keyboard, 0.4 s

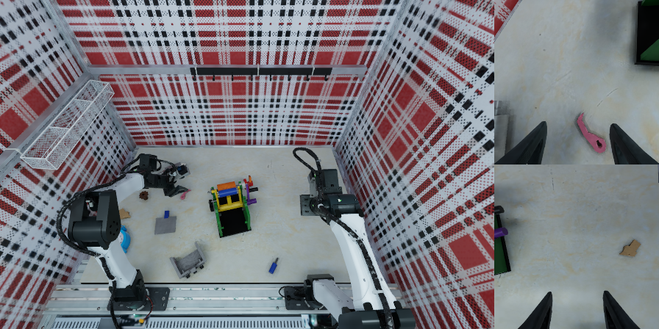R 225 677 381, -1 87 50, 100 0 1, 50. L -288 797 560, 58 70 41, 40 20 -90, 63. Camera 879, 0 76 65, 100 0 0

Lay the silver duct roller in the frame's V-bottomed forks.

L> a28 r7 w34 k1 q5 j11
